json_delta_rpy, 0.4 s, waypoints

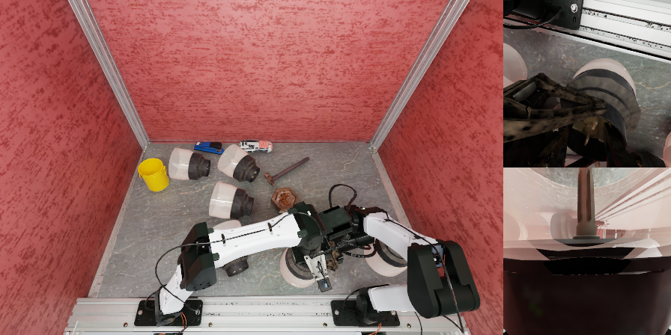R 137 -121 146, -22 94 -27, -97 -23 -2, 74. L 130 -126 156, 5 -23 -97, -22 95 -24, 41. Camera -116 59 882, 62 -1 -78, 0 -100 1

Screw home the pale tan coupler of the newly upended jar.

{"right": {"position": {"x": -3.5, "y": -0.7, "z": 1.7}, "rotation": {"roll": -0.8, "pitch": 0.4, "yaw": 0.8}, "grip": 1.00}, "left": {"position": {"x": 6.6, "y": 27.6, "z": 58.5}, "rotation": {"roll": -5.6, "pitch": -1.4, "yaw": 6.9}}}
